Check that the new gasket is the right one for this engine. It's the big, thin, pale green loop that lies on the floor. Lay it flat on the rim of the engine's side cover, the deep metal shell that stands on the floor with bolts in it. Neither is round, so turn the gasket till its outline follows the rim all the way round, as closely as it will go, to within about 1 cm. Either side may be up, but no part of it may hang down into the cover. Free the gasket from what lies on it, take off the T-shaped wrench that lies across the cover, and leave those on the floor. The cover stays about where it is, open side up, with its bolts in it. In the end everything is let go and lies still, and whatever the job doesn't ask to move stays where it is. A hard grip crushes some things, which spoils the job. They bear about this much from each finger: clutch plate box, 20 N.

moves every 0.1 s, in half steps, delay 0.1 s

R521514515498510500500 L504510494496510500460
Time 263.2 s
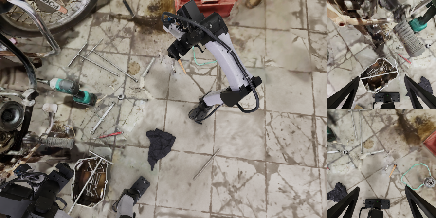C577 R510670362464589528563501578092 L397667229465589529565501576092

R539528528496522498500 L510518488492520498460
R572548553496538498500 L519534475484540497469
R593556570496550500500 L527542469482556497487
R609564578496558500500 L531548469480568499494
R611566578494560500500 L535544471480576501500
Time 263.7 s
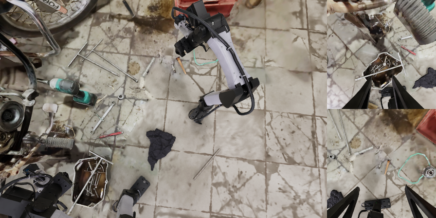C577 R523681372474592530579503561092 L398675223474593524577505564040

R611568576492562500500 L535540475482578503500
R611572580492562498500 L533540477482580503500
R611580582488564498500 L529542481482580501500
R615582579488566496500 L525542483480578501500
R617580579488566496500 L519544485480576501500
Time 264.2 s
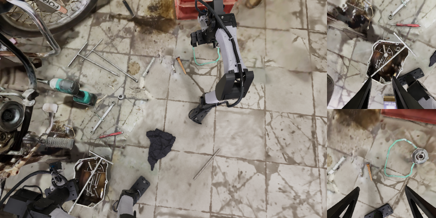C577 R545696390488593534597504523092 L403686218488598519597507523040

R617580579488568496500 L517548483478576501500
R619580579490568496500 L511552486476576499500
R620574585492570496500 L508552490474576499500
R614554585498566494500 L504550494476572499500
R604542586500562494500 L504546494478564499500
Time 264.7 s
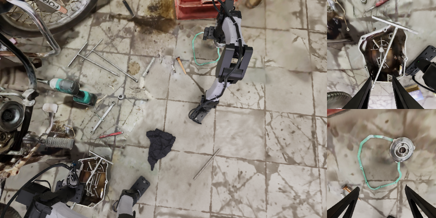C577 R568716405502597523598502481092 L405696216497600507597504478040

R579522567504548494500 L504532496484550499500
R560510554506536494500 L504522498488538498500
R538494536508522494500 L500512500494524500500
R525486531510514496500 L500506502496514502500
R519484525508510496500 L500504502498508500500
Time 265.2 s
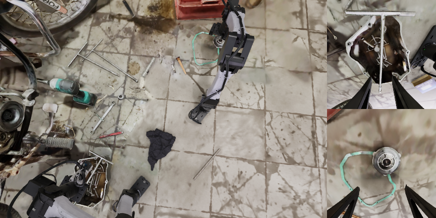C577 R579724413509598518591499459092 L406701215499600499589500454040

R517484525508508496500 L500504504498506500500
R517484523508508496500 L500502504
R517488521506506496500 L500502504
R515492515506504498500 L500502504
R510496510
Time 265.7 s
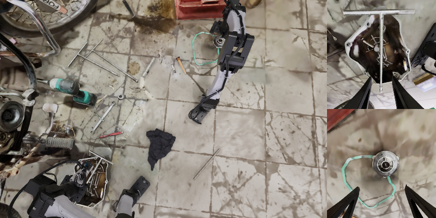C577 R581722415511597521590499456092 L406701216499600498587500452040

R504498504
hold
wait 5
R502534492482500509500 L498530502502504500500
R503570484465500517500 L496560502502506500500
R503584476459500522500 L502568500500506498500
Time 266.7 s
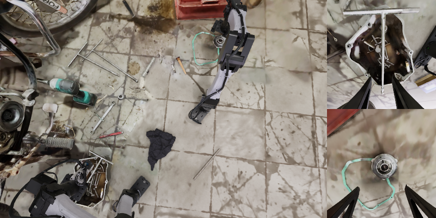C577 R582724416511598518589498455092 L405705216498600499587501450040

R497576476463498522500 L506558498
R492546492483496517500 L506544498
R492530506496496510500 L504536500
R494522506498496508500 L504524500
R496520512498496506500 L502516500
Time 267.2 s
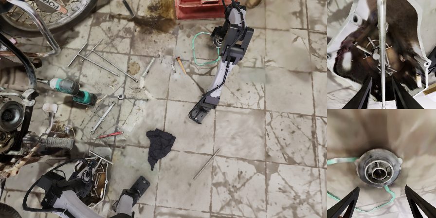C577 R584737414504600499588496453092 L405716216498600498586501449040

R498518512498496506500 L502506500
R498514510500494506500
R496510504500494506500
R494510502500496506500
R494512500500496506500
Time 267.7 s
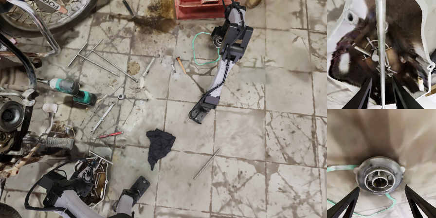C577 R585739416503600499589496454092 L405718216499600498586500449040

R492516498498496506500
R492518494498496506500
R492522494498496506500
R492520490496496506500
R489520484494496506500
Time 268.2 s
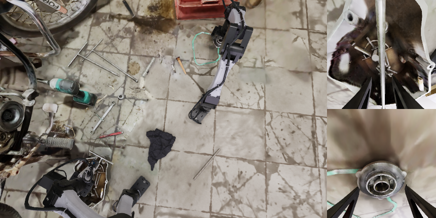C577 R585740418504600501589497454092 L405718216499600498586500448040

R489518482494496506500
R489516484494496506500
R489516482492496506500
R489516482492496506500
R489516482494496506500
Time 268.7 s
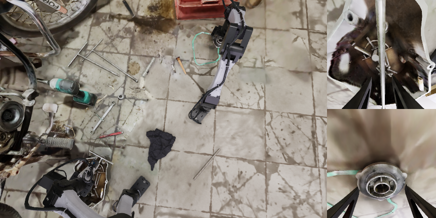C577 R585741418504600501589498454092 L405718216499600498586500448040

R491512482494498506500
R494506490
R496502496
R498502498
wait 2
R498502498500500500460 L500500500500500500460
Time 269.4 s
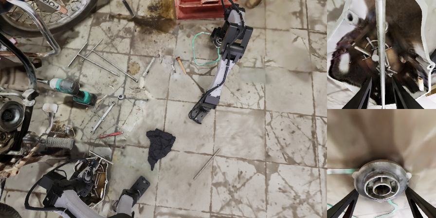C577 R584742416501600499589499455092 L405718216499600498586500448040

R498502498500500500460 L500500500500500500460
R496502498498500500460 L500500500500500500485
R496502496498500500460 L500500502500500500491
R498500500500500500460 L500500502500500500491
L500500500500500500491
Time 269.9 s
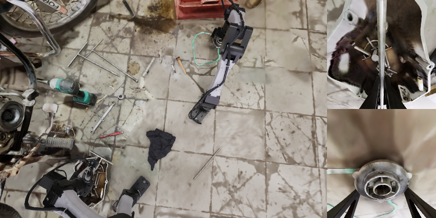C577 R585742416501600499589499455087 L405718216499600498586500449009

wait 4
R498490498 L500486500
R500478498 L500470500
R502454498 L502440508
R506432500 L501412518504498506491
R542428494508512498490 L532426553504492510491
R580430495516524493490 L567450581504484512491
R611434479518534491490 L598470596504476510491
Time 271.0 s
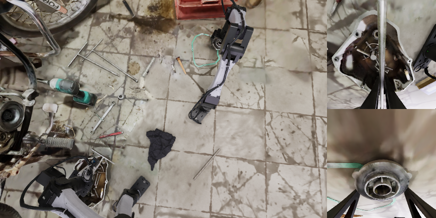C577 R584740411497600491588498453087 L411709221502600496583496445009

R623436465518538489490 L604476594506464508491
R601456468516532489490 L604484596504456506491
R581478475514526489490 L602488600504452504491
R550496494513516487490 L589490612504450504491
R528504505512508490490 L577492627504450504491
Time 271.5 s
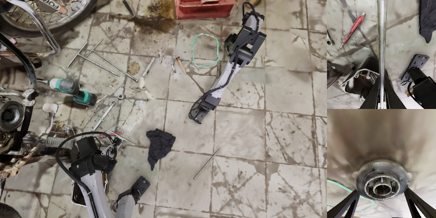C577 R603741402496600494577499436087 L434708242500600496586498450009

R518494511510504490490 L570492637506450504491
R516496509506504492490 L570490639506452504491
R514496507506504492490 L561510628508456504491
R514494505506504494490 L557532616508460504491
R514494505504504494490 L535562575506468504491
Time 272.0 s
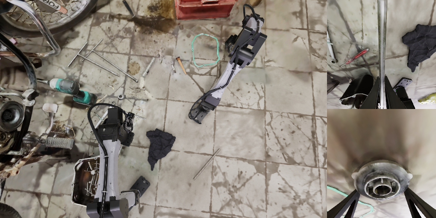C577 R604742402498600497576500435087 L450712268499600495594499467009

R514494505504504494490 L518582545506476504491
R514494505504504494490 L503592516502484502491
R512496506504504494490 L498604492496488502491
R512494506504502494490 L498592490494492502491
R512494506504502496490 L498572490496494502491
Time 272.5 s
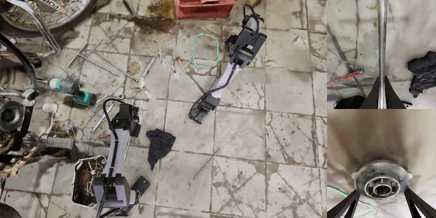C577 R604742402498600497575500434087 L454731276499600499597501476009

R512494506 L498544496498494502491
R512496506 L496528498
R512494506504502494490 L496512498
R512494504502502494490 L498506500
R512494504
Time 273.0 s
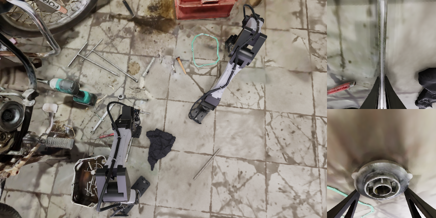C577 R604742402498600497575500434087 L454740275499600497597500476009

R510494506
R512496506
R510496506
R510494506
R508496502
R504496498
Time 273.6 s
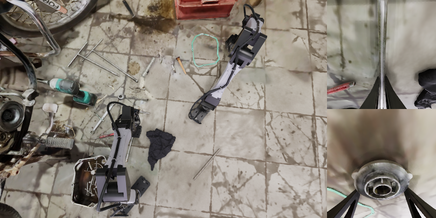C577 R605742403500600499575499434087 L454740275499600497598500478009

R502496500
R502494500
R500496500
R500496502
R500496502
R500496502
R500496504
R502496504
R502496504
R500496504502500500514 L498500500500502500531
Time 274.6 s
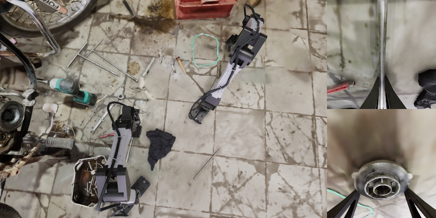C577 R606742403500600498575499433087 L454740275499600497598501479009

R500494502502500500505 L498500500500500500531
R496490498 L498500500500500500521
R492484492
R488460488 L498484500
R481434485504502498500 L498468500
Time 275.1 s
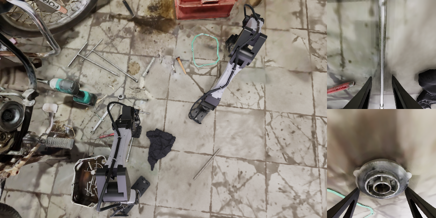C577 R605742402500600498575498434090 L454740275499600497598501479039

R449434474515520481500 L498436500504498502500
R419444465525538463500 L496404510512494502500
R390468448524552457500 L492374512528476505500
R383490441522560455500 L486356507542458506500
R401504436520566457500 L482356493548442508500
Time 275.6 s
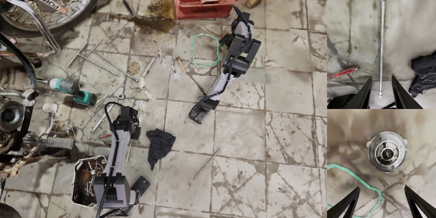C577 R592732397517598509564496424090 L454729272498600497599502483039

R417504435522568455500 L479368479548432506500
R432500443524568455500 L476386463542426506500
R438496446528564455500 L476394457538424504500
R452500452528558459500 L478404461536428505500
R464504455527552463500 L478410463536432505500
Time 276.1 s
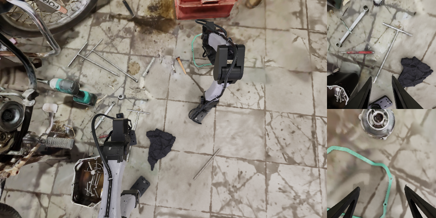C577 R572734389545589510536492407090 L451704267488596525597506523039

R487510469521538473500 L481432473528446503500
R503522476511526482500 L481448481522458503500
R511524476504516488500 L486466491514474501500
R509520478498508490500 L492474494510484502500
R505516480498502492500 L494476496508490502500
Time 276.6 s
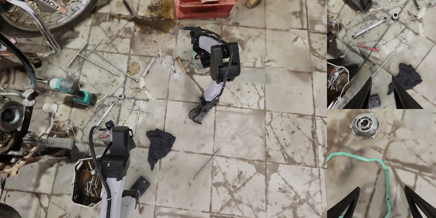C577 R569734386556582509517500401090 L449696262478592532587504548039

R503514482496500494500 L496476496508494502500
R503514482496498494500 L496476496508496502500
R501514482496498494500 L498476498508496502500
R501510486 L498478500506498502500
R502506494 L498482502
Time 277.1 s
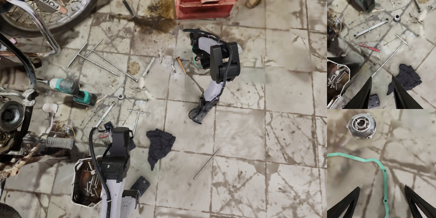C577 R569735384558581508516498401090 L449695262477592533586504551039

R502504498 L498490502
L500494500
hold
hold
hold
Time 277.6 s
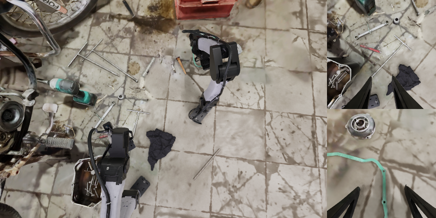C577 R569736384559580508516498401090 L449693262476591534586503551039

hold
hold
R496510496500502500460
R494520492500502500460
R492524490500502500462
R494522490500504500480
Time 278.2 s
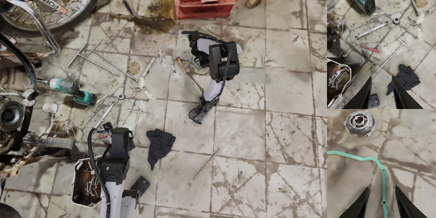C577 R569738383559580508516498401046 L449693262476591534586503551039

R496518494500504500491
R498516496
R498514498
R500512498
R500512498
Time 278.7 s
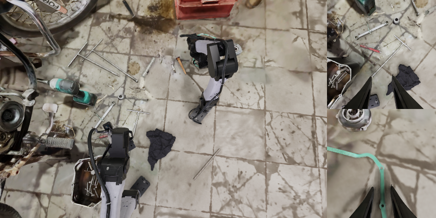C577 R568741382560580507515498401032 L449693262476591534586503551039

R500516496
R498514494
R498514492
R498514492496500506500
R498514492496500506500
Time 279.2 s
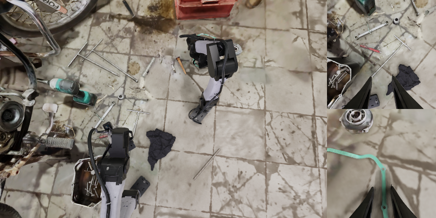C577 R568741383561579509515500401032 L449693262476591534586503551039

R496514490494500506500
R496514490494500506500
R496514490494500506500
R496514490494500506500
R496514490494500506500
R496514490494500506500
R494514490494500506500
R494514490494500506500
R496514490494500506500
R496510490494500506491
R496508490494500506491
R496508488492500506482
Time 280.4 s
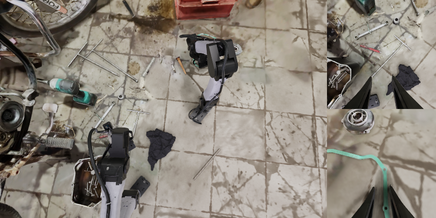C577 R568741384561578511515501401026 L449693262476591534586503551039

R495508486492500506484
R493502486492500506487
R493498486492500506491
R496480488492500506492
R496464488492502506495
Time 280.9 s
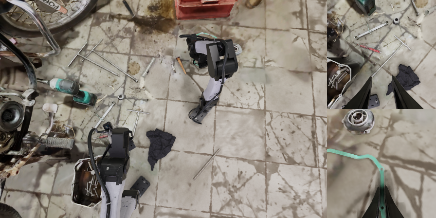C577 R568741383562578510515500401008 L449693262476591534586503551039

R486428499498498508495
R478398511504494508492
R435390515512470508492
R393394518516446507492
R366412501514428507492
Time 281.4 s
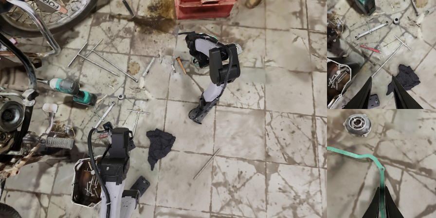C577 R563730378560580508523492403008 L449693262476591534586503551039

R359426490510422508492
R363440474508418506492
R368450457504418504492
R380458443502418502492
R389466432502418500492
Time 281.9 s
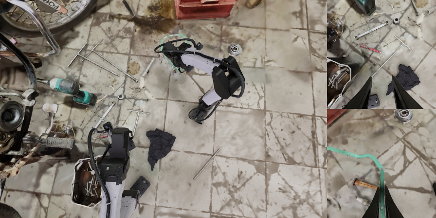C577 R533720373542581542572498431008 L449693262476591534586503551039

R397468422500418500492
R401468418502418500492
R406468412502418500492
R410468406502418500492
R414468399502416502492
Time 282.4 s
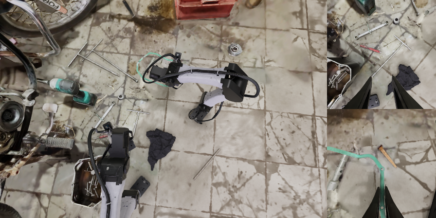C577 R510717354513581557598497482008 L449693262476591534586503551039

R418470395500416504492
R427470387500416504492
R433470381500416502492
R443470372502416502492
R449470368502416502492
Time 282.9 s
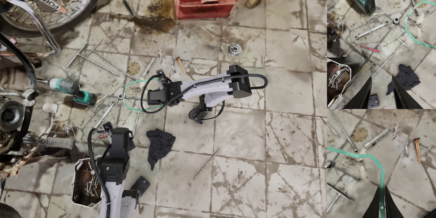C577 R494715329479581555592497540008 L449693262476591534586503551039

R457466374500422504492
R465464383498428504492
R472464413498446506492
R475462437498460508492
R481462465498478510492
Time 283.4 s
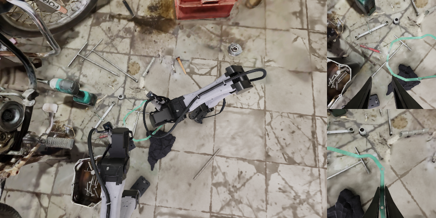C577 R488715306459582540564494577008 L449693262476591534586503551039

R481462479496488510492
R483462487496494510492
R482462489494496510492
R482460489494496512492
R482460489494496512492
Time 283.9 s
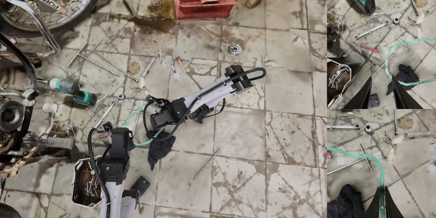C577 R488714303457582537559494581008 L449693262476591534586503551039

R488468492496496510492
R494478494498498506492
R496488496
R498496500
R502500502
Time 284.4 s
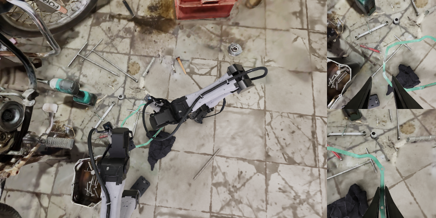C577 R486710302453581535558498582008 L449693262476591534586503551039

hold
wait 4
L502528504500502500500
L504556508500504500500
L504580504498506500500
L506590494494506500500
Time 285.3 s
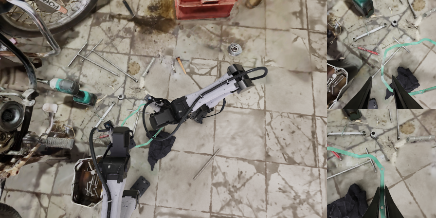C577 R486710302453581535558498582008 L449697264476590537586502551039

L506574492494506498500
L504560488494504498500
L504546490494504498500
L502538488494502500500
L502530490
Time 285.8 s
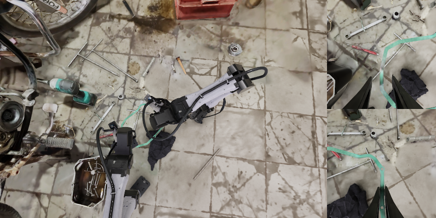C577 R486710302453581535558498582008 L449707265477590537587502550039

L502524490
L500522490
L500520490
L500520490
L500520490
L500516492
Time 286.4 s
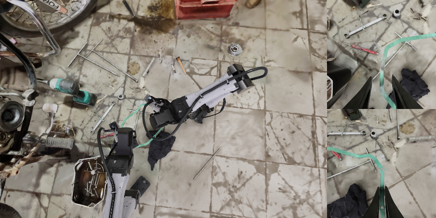C577 R486710302453581535558498582008 L449709264477591536587502549039

L500510496
L500504498
hold
hold
L500504500500500498460
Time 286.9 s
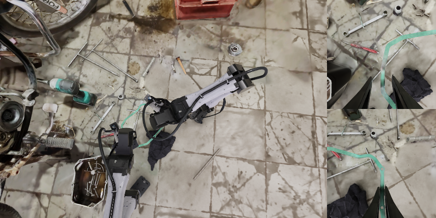C577 R486710302453581535558498582008 L449711263477591535587503549039

L500506500500500498460
L500506500500500498485
L498504498500500500492
L498504496498500500492
L498504496498500500492
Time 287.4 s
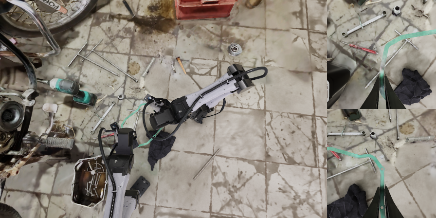C577 R486710302453581536558497582008 L450711264478591536587502549009

L498502496
L498502496
L498502496
L500502496
L500502496
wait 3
R500500500498500500540
R500500500498500500540
R500500500500500500533
R500500500500500500508 L500492508
L500492508
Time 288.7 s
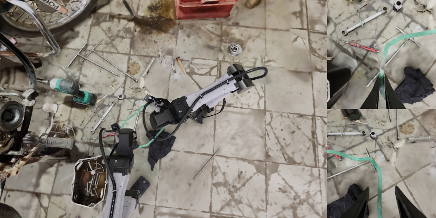C577 R486710302453581536558497582052 L450712263478592534588504547009

L500492508
L500492508
L500492508
L500492508
L500494506
R502486504 L500494506
R504470508 L500494504
R513442521 L500494504
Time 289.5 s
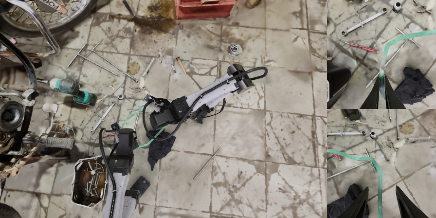C577 R486710302454581536558497582054 L450712263478591534588504548009

R519418531 L500494504
R528422549 L496490492502496500492
R534434559 L489488480502494500492
R532460549 L476480449500486500492
R523476533 L463474421500480500492
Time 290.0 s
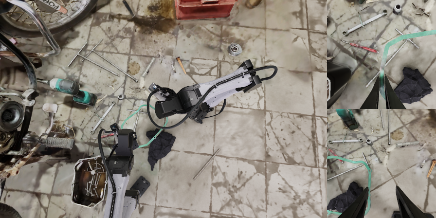C577 R492696311452580536559499581054 L449710262478591535587502549009

R511490516500494496500 L448472394500472500492
R504496508500496496500 L437478378498468502492
R502500504 L423496371494464502492
L415506373492466500492
R502498504 L415516379490472500492
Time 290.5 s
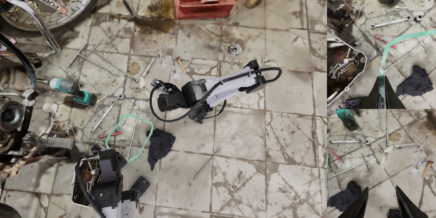C577 R494694313452581535557499582054 L436701240469589533572499570009

R502498504 L423522387488480498492
L434528393486486497492
L444530396486492493492
L454530398488496492492
L458532400492498490492
